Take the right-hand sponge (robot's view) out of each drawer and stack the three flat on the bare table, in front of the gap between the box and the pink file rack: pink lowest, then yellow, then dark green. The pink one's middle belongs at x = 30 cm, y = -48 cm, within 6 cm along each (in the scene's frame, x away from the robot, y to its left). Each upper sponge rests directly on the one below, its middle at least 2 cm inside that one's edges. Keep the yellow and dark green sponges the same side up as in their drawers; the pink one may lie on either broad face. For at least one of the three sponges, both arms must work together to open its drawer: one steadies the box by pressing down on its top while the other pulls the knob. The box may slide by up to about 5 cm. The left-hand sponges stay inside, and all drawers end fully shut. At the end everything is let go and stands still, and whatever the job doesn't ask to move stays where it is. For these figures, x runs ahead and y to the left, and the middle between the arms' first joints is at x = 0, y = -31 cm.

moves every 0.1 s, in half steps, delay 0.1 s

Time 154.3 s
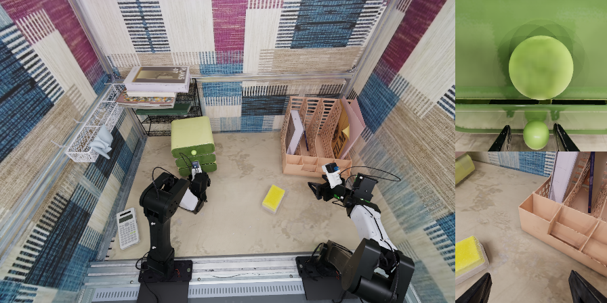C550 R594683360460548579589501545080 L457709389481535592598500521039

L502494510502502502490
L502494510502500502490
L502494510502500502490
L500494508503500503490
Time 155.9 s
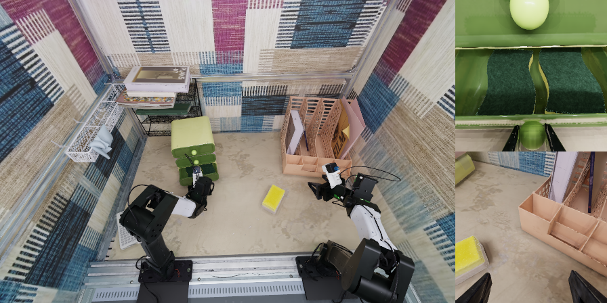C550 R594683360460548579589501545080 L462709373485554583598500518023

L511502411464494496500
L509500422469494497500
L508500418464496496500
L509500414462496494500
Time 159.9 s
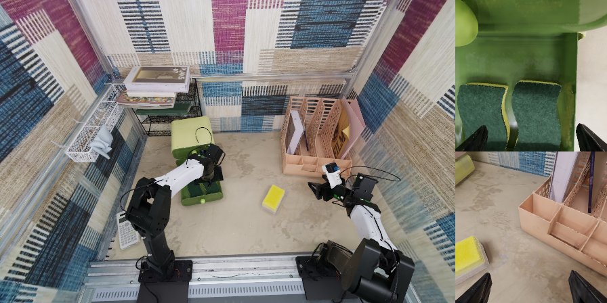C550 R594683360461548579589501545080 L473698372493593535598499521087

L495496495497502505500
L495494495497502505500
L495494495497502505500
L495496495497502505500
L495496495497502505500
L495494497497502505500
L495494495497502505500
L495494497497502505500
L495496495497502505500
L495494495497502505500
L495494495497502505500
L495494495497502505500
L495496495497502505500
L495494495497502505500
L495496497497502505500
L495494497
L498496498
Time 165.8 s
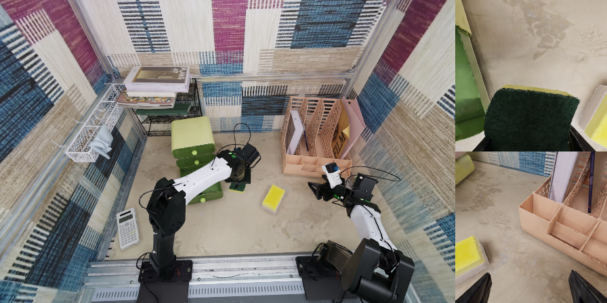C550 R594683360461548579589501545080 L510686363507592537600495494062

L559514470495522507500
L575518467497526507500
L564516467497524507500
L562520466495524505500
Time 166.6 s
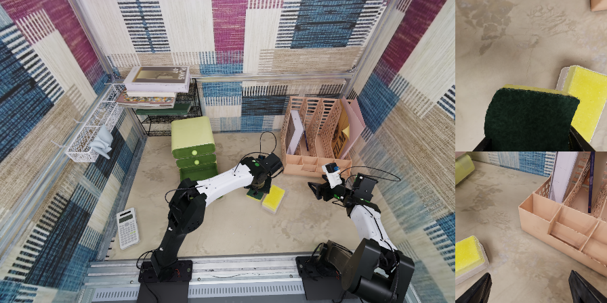C550 R594683360461548579589501545080 L532691357513593534596497473062

L557520471497522505500
L558518475497522503500
L549520471497522505500
L539518471497518505500
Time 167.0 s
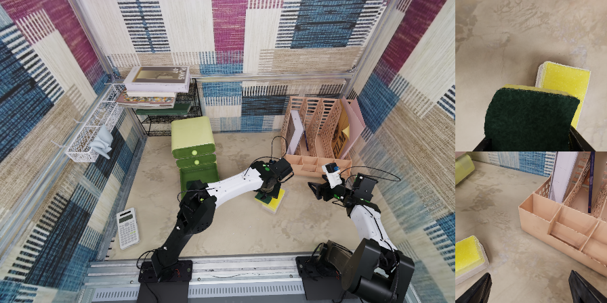C550 R594683360461548579589501545080 L541694354516593532593496464062

L530514477497516505500
L526510480497514505500
L522510481497512505500
L518510480497512505500
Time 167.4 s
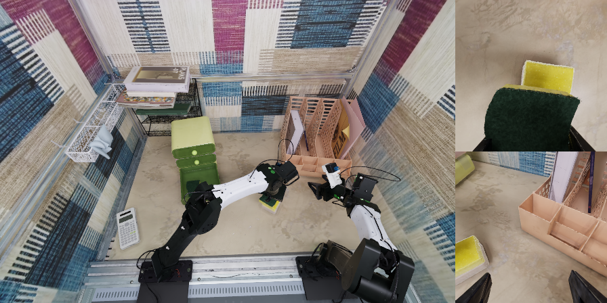C550 R594683360461548579589501545080 L546696352518594530591496459062

L516512480497510507500
L516512480497510507500
L518510482497510505500
L510510481497510507500
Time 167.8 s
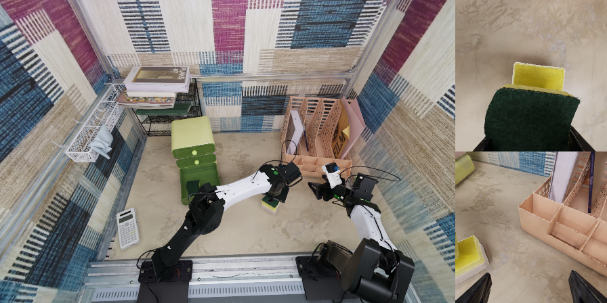C550 R594683360461548579589501545080 L550697351519594530590496456062

L505508485497508505500
L501506485497506505500
L501506485499506504500
L501506485499506504500
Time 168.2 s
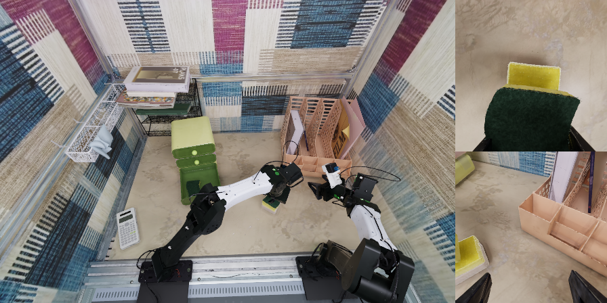C550 R594683360461548579589501545080 L550697350519594529589496455062

L499506488499506504500
L501506487499506504500
L501506485499506504500
L501506487499504504500
L501506487499504504500
L501506487499504504500
L501506487499504504500
L501506487499504504500
L499506488499504504500
L498504492
L498504498
L496504501
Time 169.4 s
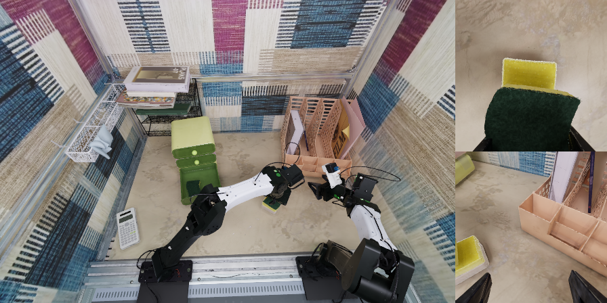C550 R594683360461548579589501545080 L551698349518594528588497453062

L496502501
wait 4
L505510521
L513520540
L515534550
L509544547
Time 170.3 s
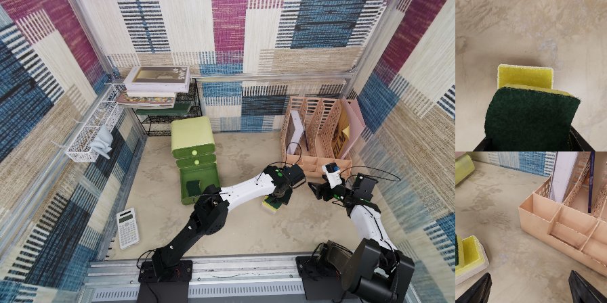C550 R594683360461548579589501545080 L553699351519594529588497452062

L497536531
L498522519
L500508510
L502506510
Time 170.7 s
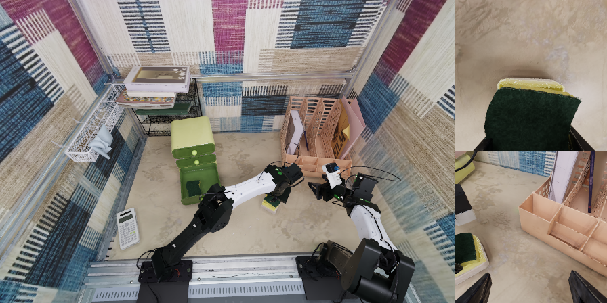C550 R594683360461548579589501545080 L553705355517595528588499452061

L500506508500500498520
L499506506500500498520
L499506506500500498512
L499506506
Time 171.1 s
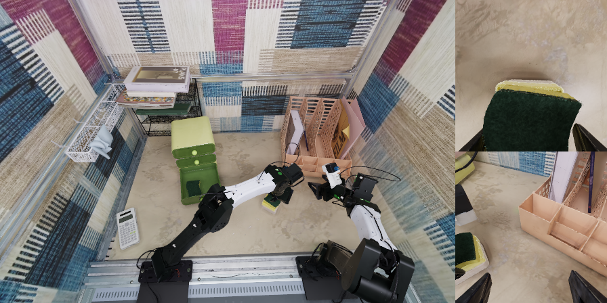C550 R594683360461548579589501545080 L554705355517594528588498452080

L497506507
L497506505
L497476505498498500500
L497444505500498502500
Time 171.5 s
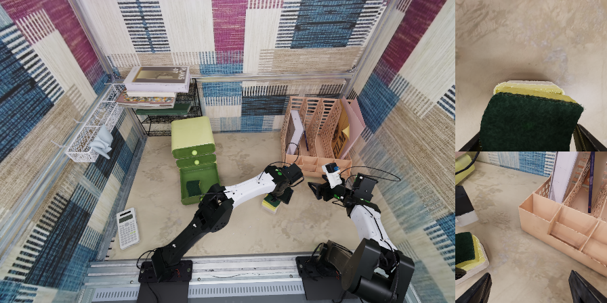C550 R594683360461548579589501545080 L554706355517594528587498452080

L474416502505492503495
L443408492506484507495
L408438484506476509494
L396444484509470504494
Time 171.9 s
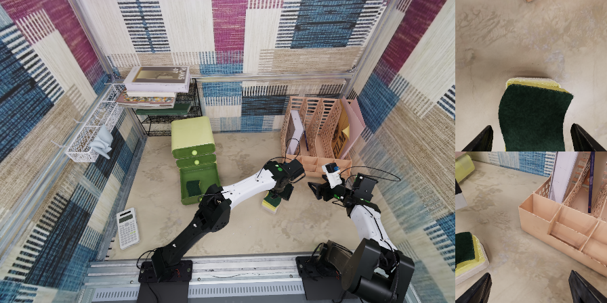C550 R594683360461548579589501545080 L551699355515595529588500453076

L397450490516466496494
L437450510518470490494
L442458515520470487494
L438464514520468487494
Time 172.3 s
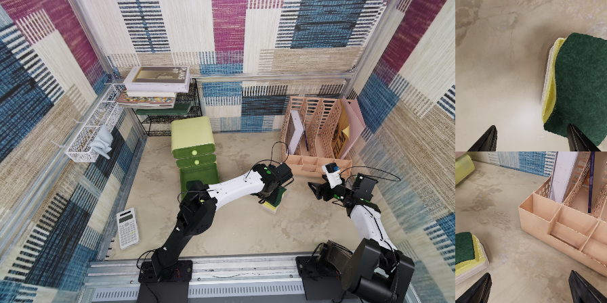C550 R594683360461548579589501545080 L535696350507595531593505463068

L415470505518466490494
L437462510518470490494
L439458512522470487494
L435464511522468489494
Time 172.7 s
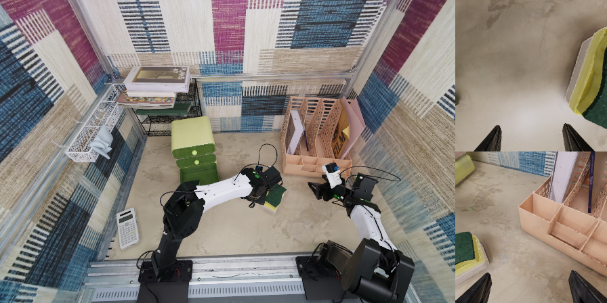C550 R594683360461548579589501545080 L523696348503593535597506475059

L414472501519466492494
L432468507517470492494
L432466509519470492494
L428470506519468492494
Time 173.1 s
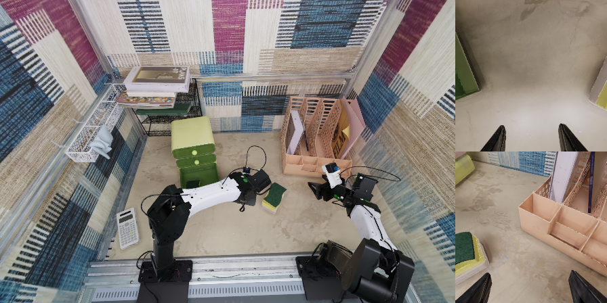C550 R594683360461548579589501545080 L512695347500592540599506487051

L410476500519466494494
L427474504517470494494
L427472504519470494494
L425476503519470494500
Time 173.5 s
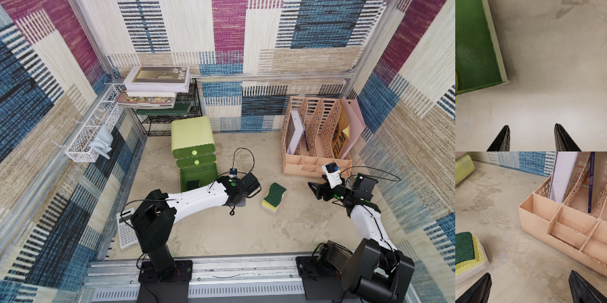C550 R594683360461548579589501545080 L500695345496590544600505499043

L407482496518466496500
L425478503516472496500
L437500510521476495500
L444526515524480499500
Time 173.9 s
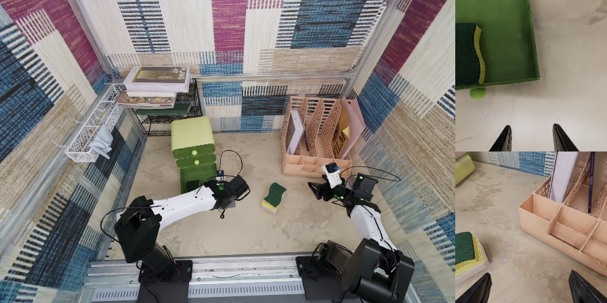C550 R594683360461548579589501545080 L489695344491588547599504511040

L440546516527482500500
L454540541534486498500
L469530564542490497500
L484504592549494497500
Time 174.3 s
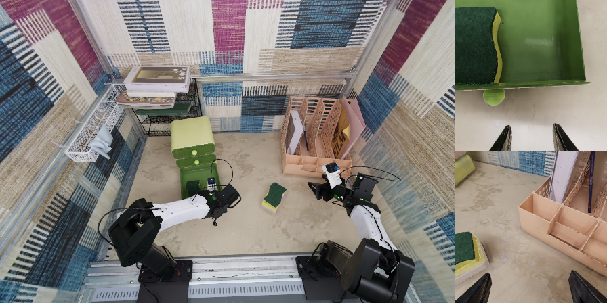C550 R594683360461548579589501545080 L479706343485584552598506517040

L489490607551496501500
L491478615556498504500
L487470616559498507500
L490464594552498505500
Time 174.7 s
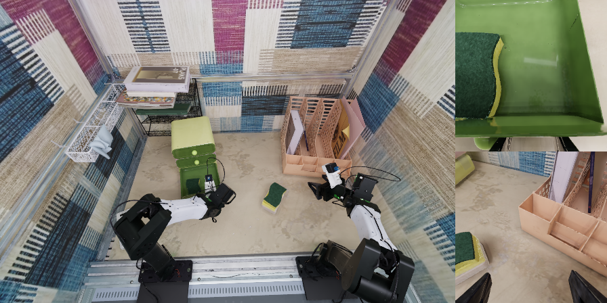C550 R594683360461548579589501545080 L476710356484573566598504519040

L489458597554498504500
L488454601557498506500
L487456589550498505500
L488452593552498505500
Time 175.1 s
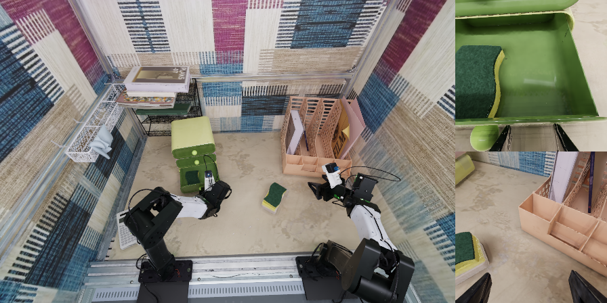C550 R594683360461548579589501545080 L474710368483558579598504518040

L487446597556498504500
L488450585552496503500
L488450583546496502500
L489444587543498499500
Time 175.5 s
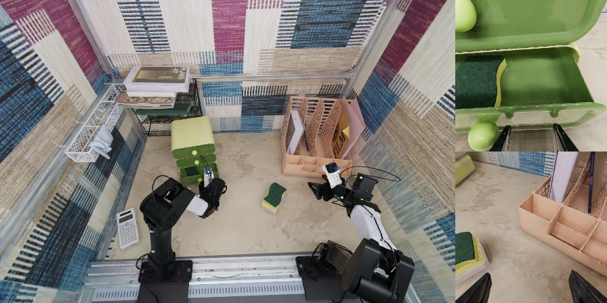C550 R594683360461548579589501545080 L472710379481543588598506518040

L488446593536496496500
L490450594529498493500
L498452572523500493500
L504460552517502494500
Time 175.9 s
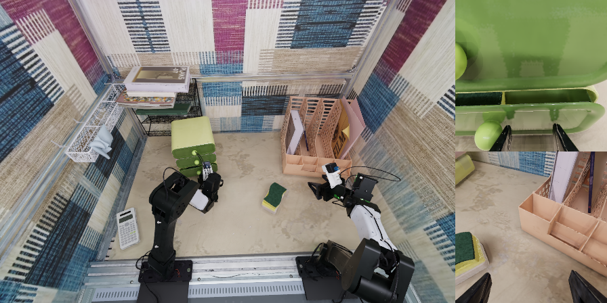C550 R594683360461548579589501545080 L469709391478533592598505521040

L507468529513502495500
L505470523513502495500
L510462498508500492500
L517456474502500491500
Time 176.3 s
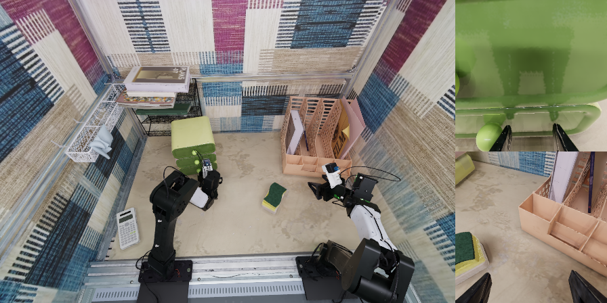C550 R594683360461548579589501545080 L469708393478532592598506521040

L515434439495500489529
L510412410491500488529
L497398404491496488516
L482400410488494492500
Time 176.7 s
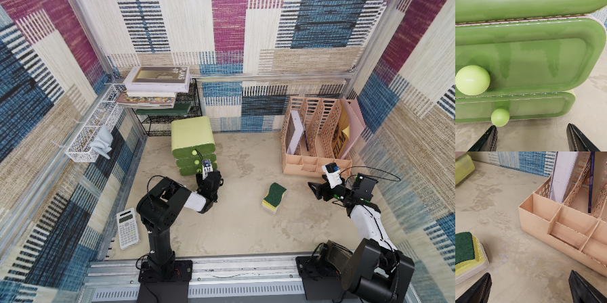C550 R594683360461548579589501545080 L471698384483535592598503517068

L473430426485492497500
L473458434484492502500
L480492455486494503500
L486504472490494502500
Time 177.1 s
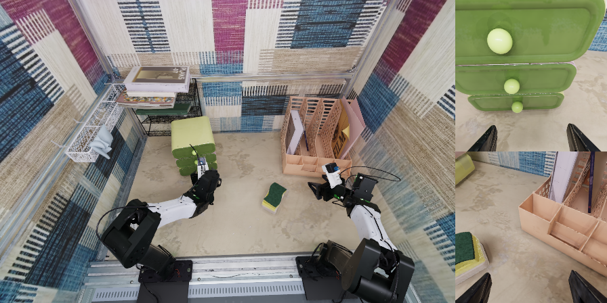C550 R594683360461548579589501545080 L469684374483539591598500518068

L489502486496494501500
L492494492
L494488493503494497500
L495486495505496495500
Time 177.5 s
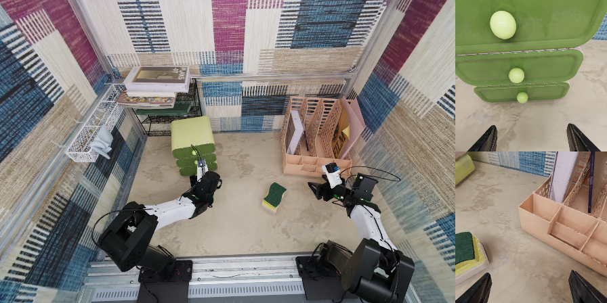C550 R594683360461548579589501545080 L468687372482543588598504518068

L497484497505496495500
L497482497505496495500
L497482497505496495500
L498482498507496494500
